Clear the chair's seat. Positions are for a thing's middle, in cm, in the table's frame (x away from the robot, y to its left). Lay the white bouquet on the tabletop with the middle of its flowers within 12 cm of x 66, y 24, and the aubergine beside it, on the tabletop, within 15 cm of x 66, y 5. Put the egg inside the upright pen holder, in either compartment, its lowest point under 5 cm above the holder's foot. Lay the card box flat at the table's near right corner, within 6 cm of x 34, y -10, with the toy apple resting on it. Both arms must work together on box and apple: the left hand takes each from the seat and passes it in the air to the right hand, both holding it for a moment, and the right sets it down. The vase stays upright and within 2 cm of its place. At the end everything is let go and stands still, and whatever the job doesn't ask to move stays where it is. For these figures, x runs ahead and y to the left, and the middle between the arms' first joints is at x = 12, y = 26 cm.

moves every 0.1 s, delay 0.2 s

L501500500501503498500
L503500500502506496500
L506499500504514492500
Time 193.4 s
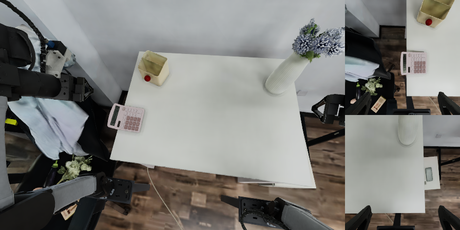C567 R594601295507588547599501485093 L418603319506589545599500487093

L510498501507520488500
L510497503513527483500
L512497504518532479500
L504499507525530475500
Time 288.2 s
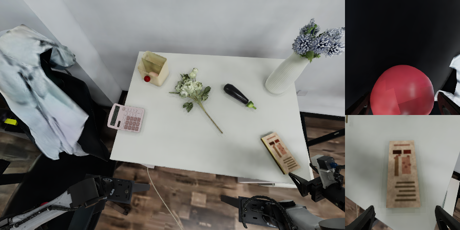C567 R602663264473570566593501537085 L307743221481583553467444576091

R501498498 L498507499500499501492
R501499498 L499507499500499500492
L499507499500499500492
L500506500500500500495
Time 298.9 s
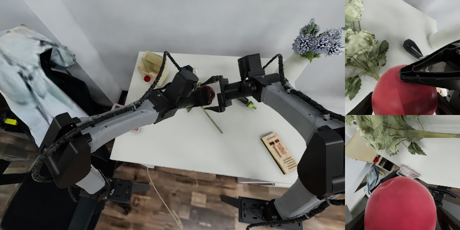C567 R517642332417555514516546412088 L521643332561565546578441481082

R501503506501502498492
R501504505501502498492
R501504504500502498492
R501504504500502498495
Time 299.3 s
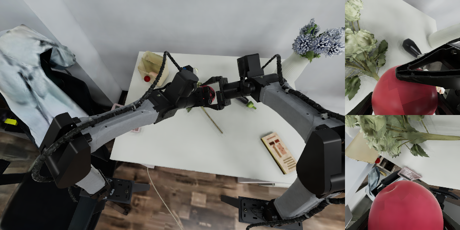C567 R517642333417554515515547413078 L521643332561565545578440481082

R501504504500501498495
R500504503500501499506
R501503503
R501502503
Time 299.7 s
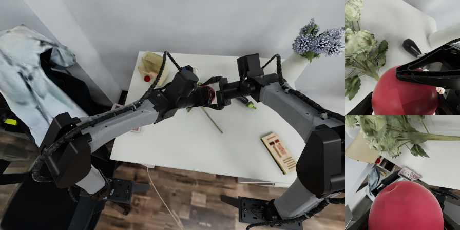C567 R517643333418555515515546413078 L520643332561565545578441481082

R501501502
R501501502
R501501502
R501501502
R501501501
R502501501
R502501501
R502501501
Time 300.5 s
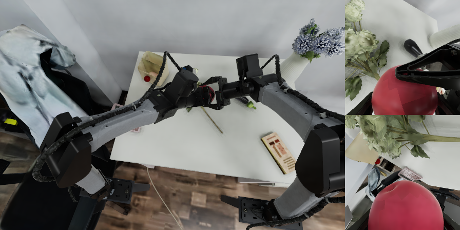C567 R517643333418555515515546413078 L520643333560565546579441481082

R502501501
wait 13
L501499499500500500514
L501499499500500500512
L500499499499500500508
R496490497501498503500
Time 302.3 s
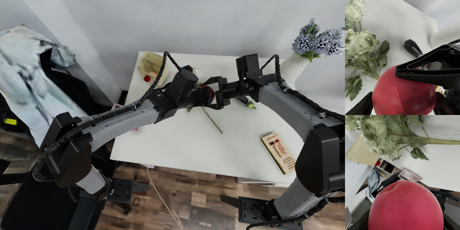C567 R518646334421559517515544412078 L521643333561565546578440481092

R495487497502497504500 L499501498
R495487497502498504500 L499501499
R495487497502498504500 L496498496
R496488498502498504500 L493494494
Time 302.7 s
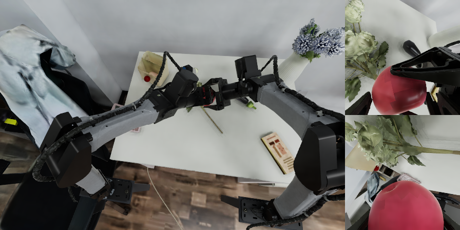C567 R518647334421559516515544411078 L521643333561565546578440481092

R497489499503498503500 L485485489
R498490499503499502500 L478476484
R499492500 L469469477
R499496501 L463468474
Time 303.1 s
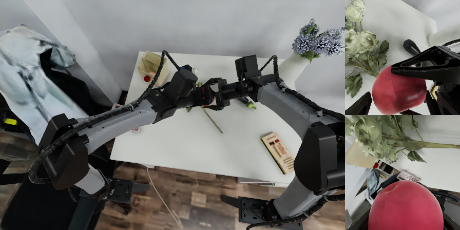C567 R517645333419557515515544412078 L518638331561564546578440481092

R503500499497500501500 L466470476498500503500
R506504496492500502500 L471473480497500504500
R516504489483501505500 L478484487496500505500
R526504484476502506500 L484488492497500505500
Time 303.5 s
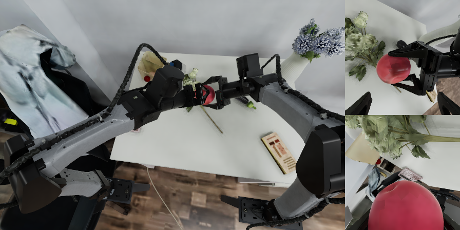C567 R518642333417554514514545412078 L510623323563562547576438480092

R539508473465506507500 L490494495498500504500
R546514461457509507500 L492498497499500504500
R547521451450510506500 L494500499
R544523445446511505500 L496499500
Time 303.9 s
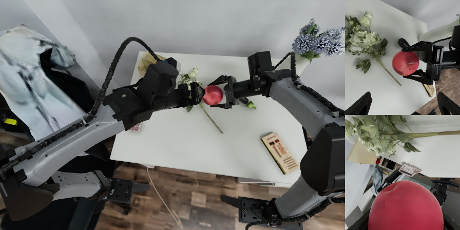C567 R531640328415551509503522403078 L507621321561565545577440481092

R547521443447514505500 L497497500
R553516441448517505500 L497497501
R563508444460522504500 L498497501
R569499448473525501500 L498498501
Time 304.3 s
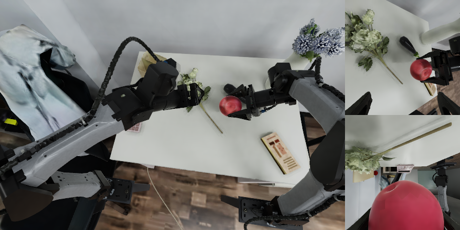C567 R549645316413549504485481403078 L507621321561565545578440481092

R569495449488527496500 L498498501
R567493451497528491500 L499498501
R561502451502528487500 L499498501
R558511454504528485500
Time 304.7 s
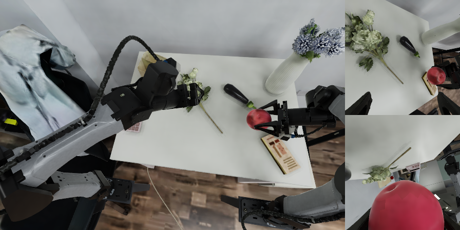C567 R571642304418551526457474413078 L506620321561566545578441481092

R548520458503526484500
R542524463503524484500
R529531472500517487500
R521537479499513491500
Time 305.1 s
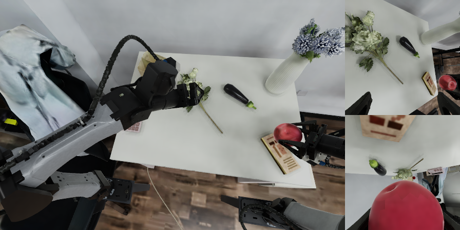C567 R589643291442559556428493431078 L506620321561565545578441481092

R511542487496507496500
R505544492496503499500
R502537495496501500500
R501533496495501501500
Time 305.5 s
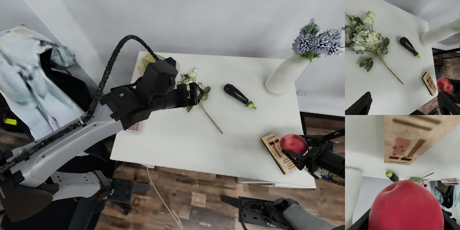C567 R593652286453562563421502439078 L506620321560565545578441481092

R500523495495501501500
R499516495495501502500
R498512494494501503500
R496512492493501504500
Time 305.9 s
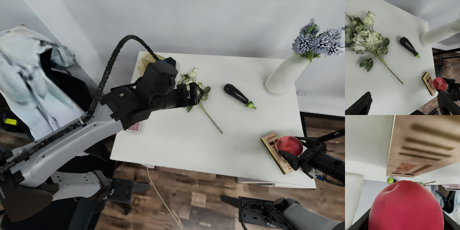C567 R595658287455562564421505439078 L506620321560565545578441481092

R495512491493501505500
R494512491493501505500
R494510492493501505500
R495506494495500504500
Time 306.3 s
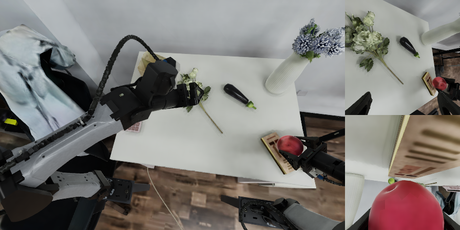C567 R595659287454563563421504439078 L506620321560565545578441481092

R497503496497500502500
R498501498
hold
hold
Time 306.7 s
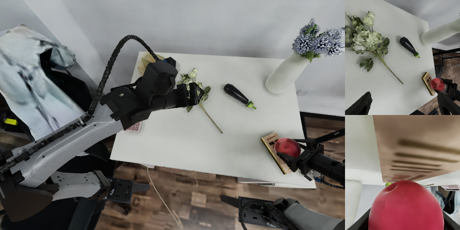C567 R594661285453564561421499439078 L506620321560565545578441481092

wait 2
R500502500
R500504500
R500504500
R501503501
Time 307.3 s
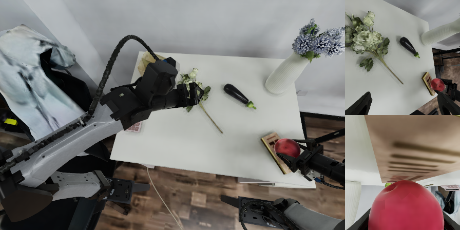C567 R593661285452564560421498439078 L506620321560565546578441481092

R501503501
R501503501
R501502501
R501502501
R501502501
R501502501
R501502501
R501502500
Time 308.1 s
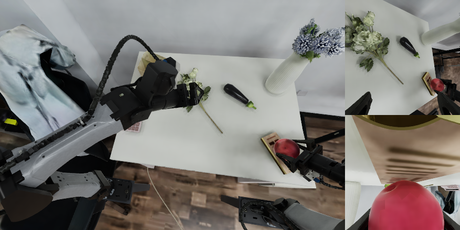C567 R593661285452564560421498439078 L506620321560565546578441481092

R502502500
R501502500
R501502499
hold
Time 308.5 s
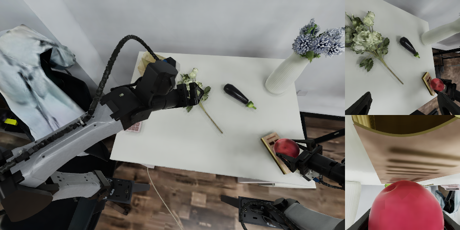C567 R593661285452563561421498439078 L506620321560565546578441481092

hold
R500501499499500500516
R500501499499500500516
R500499500500500501510
R499496501
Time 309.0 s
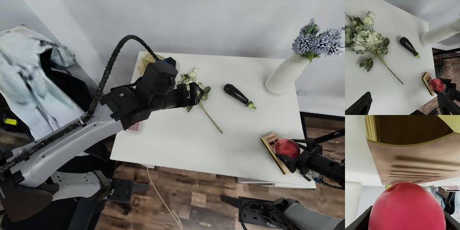C567 R594663285453565560421499439093 L506620321560565546578441481092

R499495501
R499495501
R501493499
R504490496
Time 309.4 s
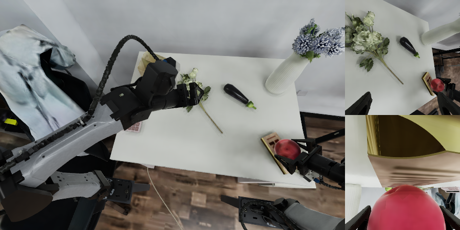C567 R594663285453565559420498439093 L506620321560565546578441481092

R511482490
R516475484
R518470478
R514468472501497501500
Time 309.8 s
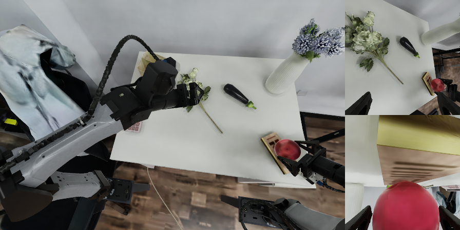C567 R598659282455565561419498442093 L506620321560565546578441481092

R507473474500496501500
R500478478499495502500
R494487486499494502500
R493492492499495502500
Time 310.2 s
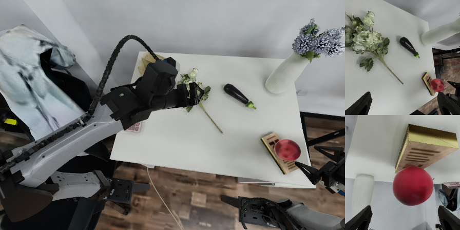C567 R605651275457564563418501443093 L506620321560565546578441481092

R494496495499496502500
R497497497499497501500
R499498498
R500498498
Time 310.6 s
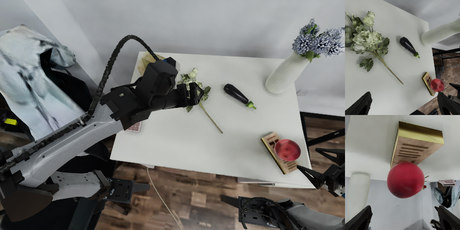C567 R603650273453563561420499440093 L506620321560565546578441481092

R500498499
hold
hold
hold
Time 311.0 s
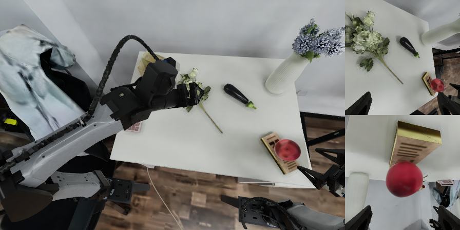C567 R603649273452564561421499439093 L506620321560565546578441481092

hold
hold
hold
hold
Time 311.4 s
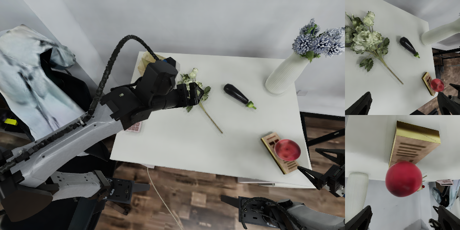C567 R603649273452564560421498439093 L506620321560565546578441481092

hold
hold
hold
hold
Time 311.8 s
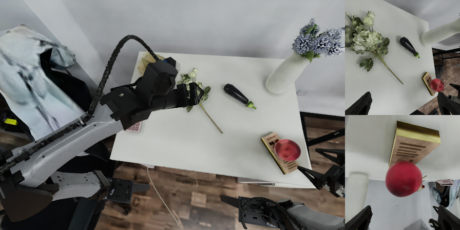C567 R603649273452564560421498439093 L506620321560565546578441481092

hold
hold
hold
hold
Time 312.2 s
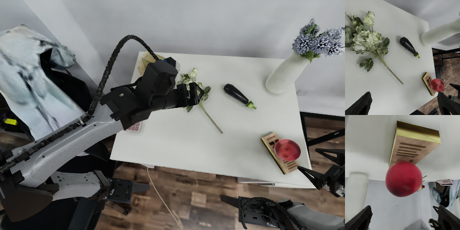C567 R603649273452564560421499439093 L506620321560565546578441481092

done
